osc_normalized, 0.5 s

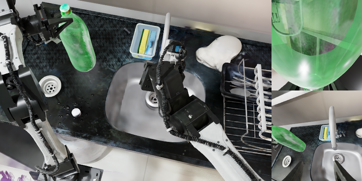R 306 11 327, 80 34 -49, 19 -92 -33, 53. L 438 320 300, 58 -82 -5, 82 58 -2, 44. Camera -94 -20 1029, 40 9 -91, 22 -98 0

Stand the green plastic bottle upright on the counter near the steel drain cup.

[0.000, 0.000, 0.000, 0.000, 0.000, 0.000, -0.15, 0.002, 0.000, -0.089, 0.000, 0.015, 0.004, 1.00]
